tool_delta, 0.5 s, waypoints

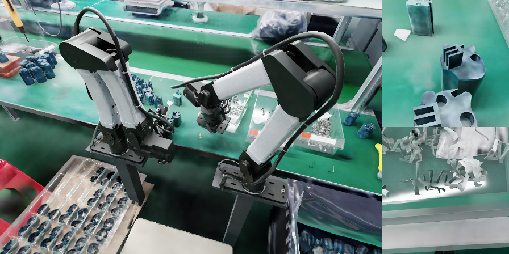R 89 579 574, 18 90 40, 85 6 -52, 1. L -87 599 595, 37 38 85, 92 0 -40, 31. Camera 616, 0 71 71, 100 0 0

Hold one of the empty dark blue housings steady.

R515485442523513488499 L503500499500499501469
